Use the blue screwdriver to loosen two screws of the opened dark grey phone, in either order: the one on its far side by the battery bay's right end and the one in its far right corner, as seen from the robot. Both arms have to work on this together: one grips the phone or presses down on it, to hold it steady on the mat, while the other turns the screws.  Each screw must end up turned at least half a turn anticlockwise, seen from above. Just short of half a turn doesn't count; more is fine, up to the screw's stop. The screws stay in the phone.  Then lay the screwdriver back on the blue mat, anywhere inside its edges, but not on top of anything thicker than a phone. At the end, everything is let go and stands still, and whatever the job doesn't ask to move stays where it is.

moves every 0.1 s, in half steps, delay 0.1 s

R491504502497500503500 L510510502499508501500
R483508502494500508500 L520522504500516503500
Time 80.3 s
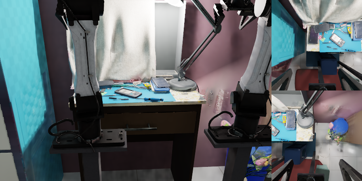C522 R585520459496589546600501508095 L448520451496589545600501507095

R473512506491502511495 L536540507500530506491
R467514506487502515494 L551548511501542507491
R456516505484502521492 L556544514507550510489
R449516504483504523495 L557540518509552510493
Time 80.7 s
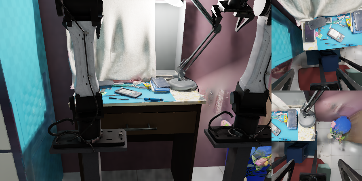C522 R582522461493590542600504508089 L453529451500592540600503493085

R443514503482504525493 L559540519509552510490
R442514502480504526495 L561540522510554507493
R443514503479506527493 L561542522510554507491
R443514500479506527495 L560544521508554506494
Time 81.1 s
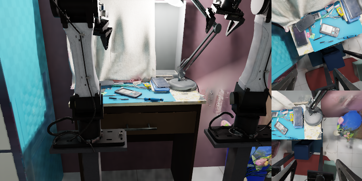C522 R575525463484593534599515506080 L462539453506592537594507468072

R441514500479506527493 L561544520508554506491
R441512500480504529495 L563546521508554506493
R441512500480504529493 L563550521505554506490
R441512500479504527495 L564554523504554504494
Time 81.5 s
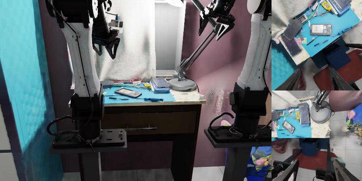C522 R568529464474593526597526502071 L471547454512593535582511444060

R438512500478504529493 L564556523503554506491
R439512502478504529495 L564556520503554506493
R439512502478504529493 L564556520503554506490
R439510502478504529495 L563558518503554503494
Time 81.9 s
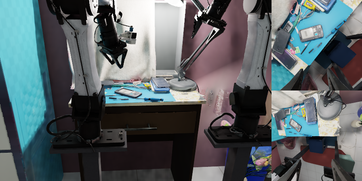C522 R560532466464592517593537497062 L480557456516594530564513424048

R438510503480504529493 L563558518501554504491
R439510504480504529495 L564560517501554504494
R437510506480504529493 L565560514501556504491
R437514506478504529495 L560562512500556503494
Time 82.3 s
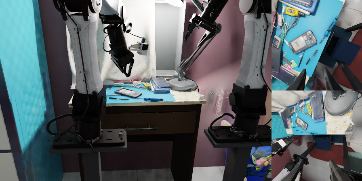C522 R553535467454588510588547491053 L489567458519595524542514410037

R437516506478504529493 L555562509500554503491
R440514503478504529495 L549560509500552503494
R453510499482502522500 L538544503500540500500
R462508497484502518500 L531538501500536500494
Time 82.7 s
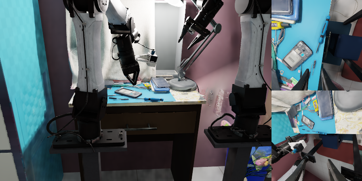C522 R545538469445583504582555485045 L496576460520596518518514403027

R469508496485502516500 L527534500499532499495
R472508493485500514500 L527536497497530500500
R475508493487500512500 L524534494496526498500
R478508493488500511500 L521526494496522498500
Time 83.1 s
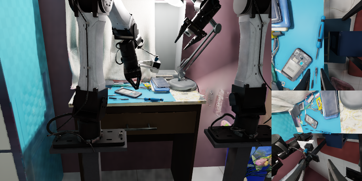C522 R542538469441580502579559482045 L499582461521597515504515401022

R478506493488500511495 L520520495497520497500
R478508493488500511495 L519522494496518498500
R476510492487498509500 L519520494494518497500
R476510492487498509500 L519522494494518497500
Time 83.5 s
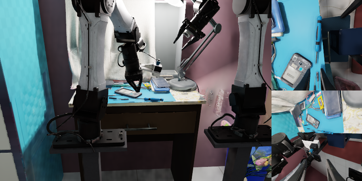C522 R540539470438579501577561481041 L500585461521597513496515401022

R479508492487498509500 L517516495496514496500
R483506491488498508500 L517508495496510496500
R486504491491500508500 L514502495497506494500
R486502491493500507500 L513502493496506496500
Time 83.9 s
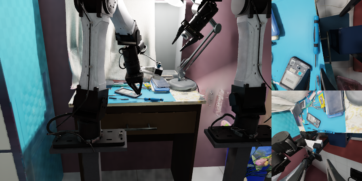C522 R539540470437578499576562480041 L501587461520597512491514401022

R489502491491498505500 L513502493496504496500
R489500491493498504500 L512502492496504496500
R491500490493498504500 L510502493496504496500
R493498493 L507500496
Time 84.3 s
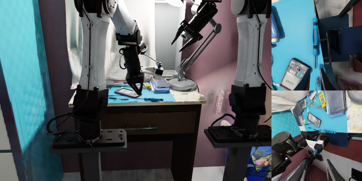C522 R538540470436577498575562479041 L502587461522597511490514402022

R497498494 L503500497
hold
hold
hold
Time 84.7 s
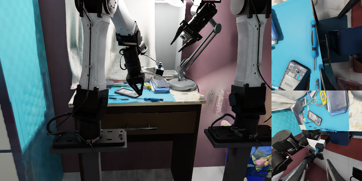C522 R537540469435576496575563478041 L503587461523597510489513401022

hold
hold
hold
hold
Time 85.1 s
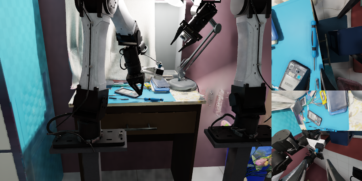C522 R537540469435576496575563478041 L503587460523597510489513401022

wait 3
L500506503
L500512506
L500518508500502500500
L501524510
L502518509
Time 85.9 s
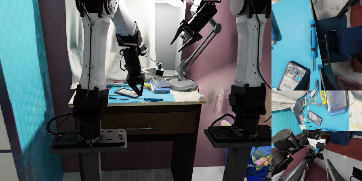C522 R537540469435576496575563478041 L503589460523597509488511401022

L502516509
L502516509
L501518507
L500522503
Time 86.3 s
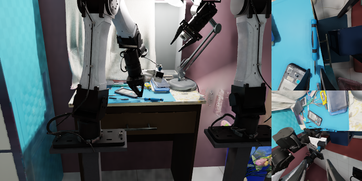C522 R537540469435576496575563478041 L503590462523597509487512402022

L499520501
L497518500
L497518497
L496520496
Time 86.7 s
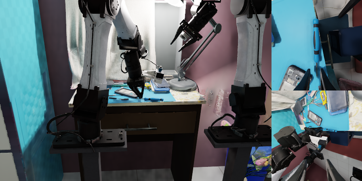C522 R537540469435576496575563478041 L504592463523597510487513402022

L496518493
L496518493
L495516491
L495516491
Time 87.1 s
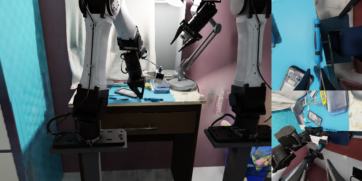C522 R537540469435576496575563478041 L504592463523597510487514402022

L495516491
L495514491
L495512491
L497508497
hold
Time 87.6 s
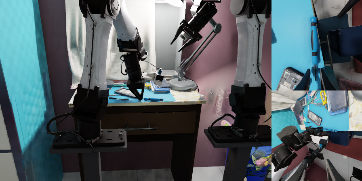C522 R537540469435576496575563478041 L503594462523597509487512402022

hold
hold
hold
hold
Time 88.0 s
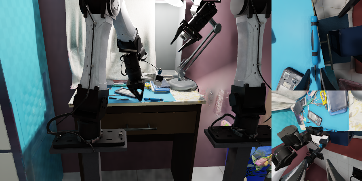C522 R537540469435576496575563478041 L503594462523597510487513402022

hold
L499502499
L499504499
L500506500500502500490
L500506500500502500490
L501506501500502500491
L501506501
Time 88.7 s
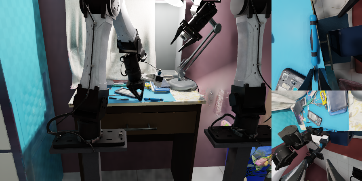C522 R537540469435576496575563478041 L503595462523597509487512402011

L501504501501500501490
L500504503501500501492
L500504503
L500504503
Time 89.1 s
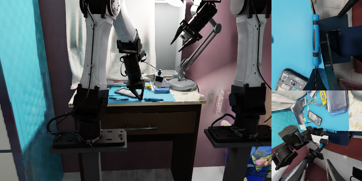C522 R537540469435576496575563478041 L503595462523597509487512402002

L500504503
L500488503
L500472503
L500454506
L500436506
L492414512502496487499
L484396515500490473499
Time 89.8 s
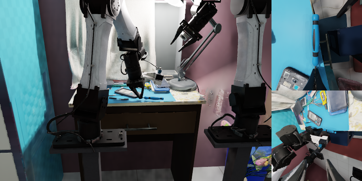C522 R537540469435576496575563478041 L503593462523597507487511401002

R490508504498500504500 L477404516497486462499
R480514508495500507500 L481418518498486453499
R463524513490502512495 L491438511495490450499
R447532516484502518495 L497446508495490447499
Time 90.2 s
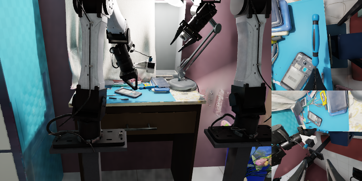C522 R537541470435576496574563477040 L497584466537593508498510400002

R437538517481502523494 L500448511495490445499
R434540517479504525500 L498452513495490445499
R433538513482504525500 L498458513494490443499
R436534510485504522500 L500462511492492447499
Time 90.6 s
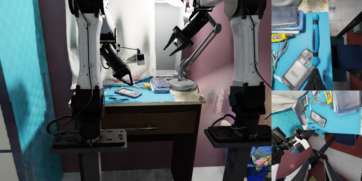C522 R529547473429570491569566472033 L493580468556582510509506401002

R447524505488502519500 L505464509496496457499
R456520502489502515500 L511462509500498465499
R462520500491502511500 L512460508501500472499
R465520494493502510500 L510464507501498477499
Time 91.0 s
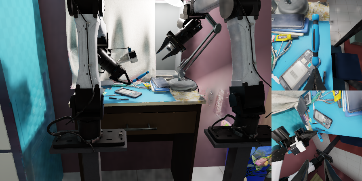C522 R522551475425565489565569469033 L492579469569571510514500401002

R466520493491502508500 L505468509501498480499
R475518493493500507500 L505470506501498483499
R476516495495500507500 L505472506501500486499
R478518493494500505500 L507474505502500490499
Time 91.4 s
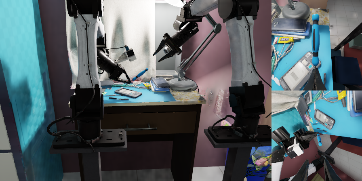C522 R519552475424564489563570468033 L492578470574567511516499401002

R476520489494500505500 L507474505502500493499
R476518489494500505500 L506476503502500493499
R482514489494500505500 L506476503502500493499
R488508492494500505500 L504478504502500493499
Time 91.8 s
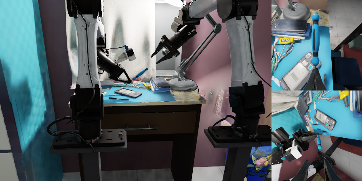C522 R517555475424564489563570467033 L492578470575566511516499401002

R490506493496500504500 L503482503
R492506491496498504500 L500488500
R492506491496498504500 L499492499
R491506490496498504500 L499494499
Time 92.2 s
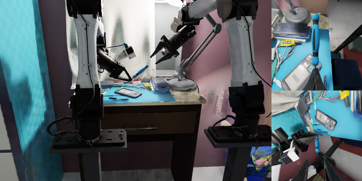C522 R516555475423563490563570467033 L493576471577563511516498401002

R492506491496498504500 L500496500
R495504491 L500496500
R497502497 L499496501
L499496501
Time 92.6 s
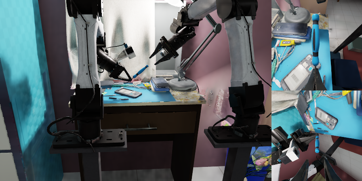C522 R515555474422562488562571466033 L493576470577563511516498401002

L500496500
L500496500
hold
hold
